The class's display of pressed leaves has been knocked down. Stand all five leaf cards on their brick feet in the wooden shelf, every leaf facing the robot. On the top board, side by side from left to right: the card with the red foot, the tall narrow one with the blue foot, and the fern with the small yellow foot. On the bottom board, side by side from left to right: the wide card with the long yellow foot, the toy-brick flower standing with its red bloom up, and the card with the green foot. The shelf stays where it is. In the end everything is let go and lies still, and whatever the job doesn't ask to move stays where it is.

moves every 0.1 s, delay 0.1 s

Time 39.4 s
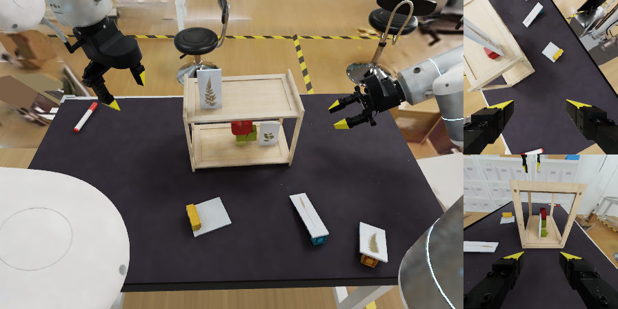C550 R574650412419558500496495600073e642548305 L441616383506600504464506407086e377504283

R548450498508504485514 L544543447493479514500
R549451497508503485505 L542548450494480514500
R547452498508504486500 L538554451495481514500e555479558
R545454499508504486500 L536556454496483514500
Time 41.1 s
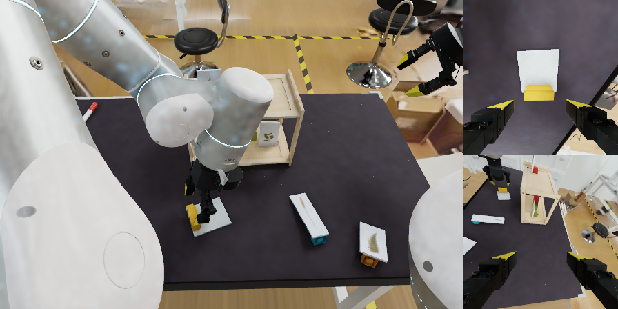C550 R605620411443580518500478598086e636519284 L472671345467594488534500406086e422508342

L498521499e491525516
L497527498499499501500e488532519
L500524498
L497519499
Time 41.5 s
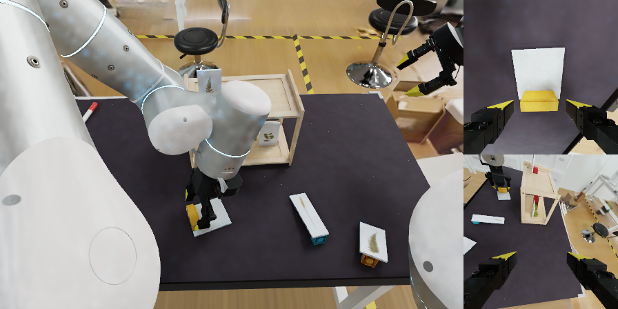C550 R605620411443580518500478598086e636519284 L471679345466593487535500406086e420516347

L498512500e490516506
L499507499e485515503
L502503500500500499460
L499501500500500500460
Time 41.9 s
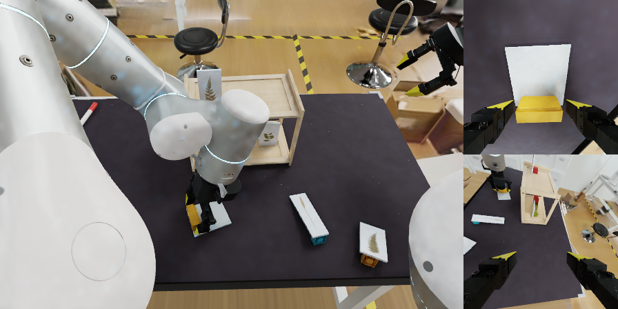C550 R605620411443580518500478598086e636519284 L471682345466593487535500406072e418521349

L499500499500500500460
L500500499500500500460
L500500500500500500460
L500500500500500500460
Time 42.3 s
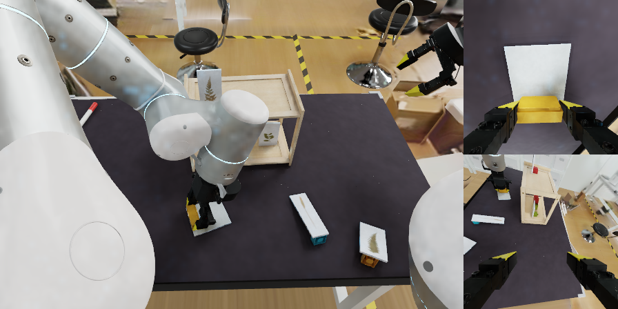C550 R605620411443580518500478598086e636519284 L471682345466593487535500406063e418521349

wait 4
L500497500
L500493500
L500480500
L502469501
